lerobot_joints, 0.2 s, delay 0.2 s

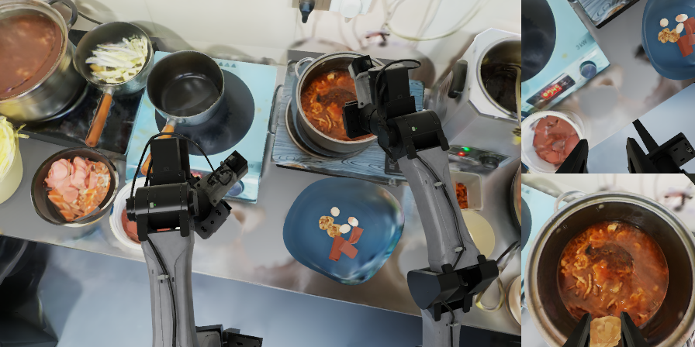R joints 24 134 145 -64 0 -1, 528 9 222, 54 24 -81, 42 -91 1, 29. L joints 16 80 89 -85 17 48, 267 257 253, 29 -21 -93, -57 -82 1, 38. Camera 89 139 1018, 32 5 -95, 17 -99 0
{"right_j1.pos": 24.2, "right_j2.pos": 134.1, "right_j3.pos": 144.9, "right_j4.pos": -64.1, "right_j5.pos": 0.4, "right_j6.pos": -1.4, "right_grip.pos": 32, "left_j1.pos": 15.5, "left_j2.pos": 79.7, "left_j3.pos": 89.3, "left_j4.pos": -85.2, "left_j5.pos": 17.3, "left_j6.pos": 48.4, "left_grip.pos": 41}

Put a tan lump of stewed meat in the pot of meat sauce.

{"right_j1.pos": 23.8, "right_j2.pos": 142.0, "right_j3.pos": 142.3, "right_j4.pos": -44.6, "right_j5.pos": 0.5, "right_j6.pos": -0.9, "right_grip.pos": 30, "left_j1.pos": 15.5, "left_j2.pos": 79.7, "left_j3.pos": 89.3, "left_j4.pos": -85.2, "left_j5.pos": 17.3, "left_j6.pos": 48.4, "left_grip.pos": 41}
